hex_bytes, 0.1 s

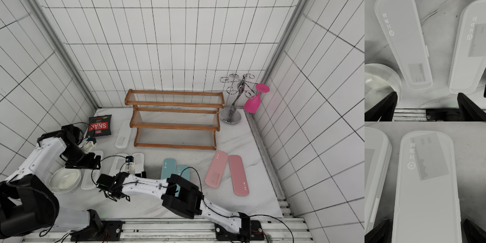R -245 773 287, -2 79 61, 100 -2 7, 93. L -446 685 295, 0 100 -1, 100 0 -4, 87. Camera 791, 0 76 65, 100 0 0

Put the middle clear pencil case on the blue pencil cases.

7F27FC8138008008000008008008008008008000D2
